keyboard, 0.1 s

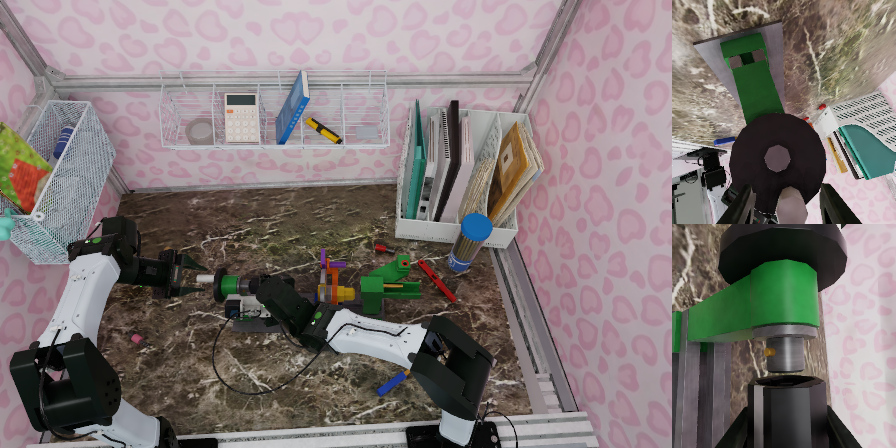R -165 821 399, -53 52 67, 6 -77 64, 45. L -302 795 404, 70 68 21, 4 -34 94, 43. Camera 979, 0 82 57, 100 0 0

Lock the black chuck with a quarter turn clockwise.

R> x43
